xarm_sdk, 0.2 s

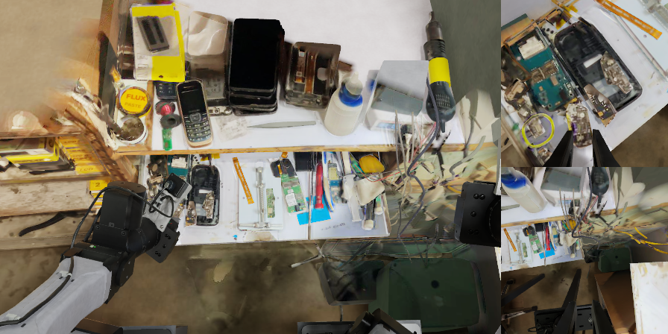R 181 -305 336, 41 -5 -91, -13 -99 0, 16. L 228 123 44, 42 -32 -85, -60 -80 0, 20. Camera 58 -25 877, 31 -1 -95, -2 -100 0
right.set_servo_cartesian([181.3, -305.1, 335.8, -179.8, -24.3, -7.6])
right.set_gripper_position(151)
left.set_servo_cartesian([227.8, 122.6, 44.2, -179.9, -31.8, -37.0])
left.set_gripper_position(185)

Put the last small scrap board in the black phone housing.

right.set_gripper_position(148)
left.set_servo_cartesian([247.9, 83.6, 63.4, -180.7, -31.1, -20.1])
left.set_gripper_position(136)
